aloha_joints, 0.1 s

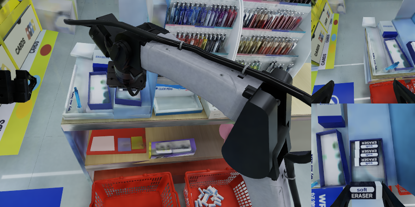R joints 36 129 123 -58 21 40, 470 -44 152, 54 -4 -84, -15 -99 -4, 47. L joints -12 82 65 -19 0 -1, 423 224 227, 80 -15 -58, -19 -98 0, 90. Camera 53 -5 553, 62 -21 -76, -20 -97 11
[-0.203, 1.434, 1.131, -0.330, -0.002, -0.012, 0.98, 0.625, 2.244, 2.139, -1.016, 0.369, 0.704, 0.51]

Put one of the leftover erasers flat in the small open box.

[-0.203, 1.434, 1.131, -0.330, -0.002, -0.012, 1.00, 0.593, 2.337, 2.221, -1.024, 0.318, 0.650, 0.39]
